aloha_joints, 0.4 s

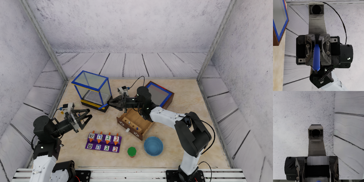R joints 38 101 64 39 -54 92, 292 96 277, -3 100 2, -2 2 -100, 8. L joints 11 33 27 5 64 -88, 222 188 284, 59 -81 -2, 0 -2 100, 50. Camera -141 -46 879, 65 0 -76, 0 -100 0
[0.186, 0.583, 0.464, 0.089, 1.117, -1.529, 0.54, 0.666, 1.770, 1.118, 0.674, -0.944, 1.614, 0.09]

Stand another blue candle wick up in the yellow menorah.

[0.008, 0.681, 0.466, 0.191, 0.931, -1.540, 0.54, 0.665, 1.778, 1.122, 0.675, -0.938, 1.616, 0.02]
